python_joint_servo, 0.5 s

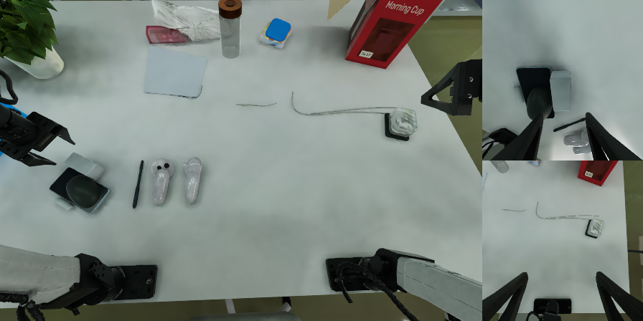R joints -12 76 99 -83 -5 -11, 278 -351 317, 51 -1 -86, 1 -100 2, 94. L joints 26 104 84 -69 1 -35, 304 456 106, 3 -2 -100, 87 -48 3, 59. Camera 67 10 559, 40 -3 -91, -3 -100 1
right.servo_j([-0.205, 1.329, 1.729, -1.444, -0.091, -0.197])
right.gripper.move(0.094)
left.servo_j([0.460, 1.811, 1.465, -1.207, 0.026, -0.605])
left.gripper.move(0.059)

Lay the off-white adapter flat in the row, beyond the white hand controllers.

left.servo_j([0.465, 1.821, 1.473, -1.225, 0.017, -0.611])
